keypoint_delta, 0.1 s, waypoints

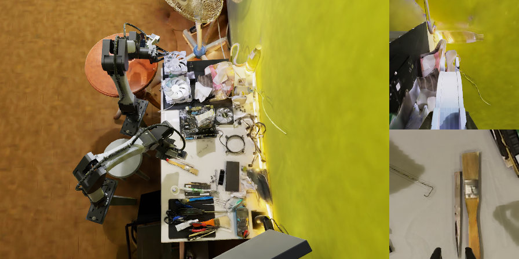R -93 1174 229, 49 85 -20, -40 1 -92, 22. L -148 1139 753, 100 9 0, 9 -100 -2, 25. Camera 1255, 0 96 29, 100 0 0

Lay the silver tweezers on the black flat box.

R506515497495502495499501503 L505499517497521496502471494
